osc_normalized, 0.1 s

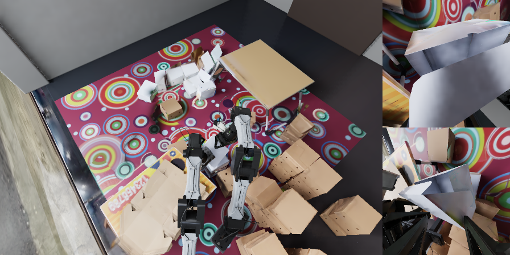R 289 -405 299, 16 41 -90, -24 -87 -43, 66. L 284 -315 271, -21 -51 -83, -16 -82 54, 49. Camera 85 36 1260, 35 -37 -86, -72 -69 0

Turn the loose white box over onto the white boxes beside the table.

[-0.004, -0.016, -0.012, 0.000, 0.000, 0.000, -0.40, -0.003, -0.014, -0.010, -0.001, -0.001, 0.004, -0.04]
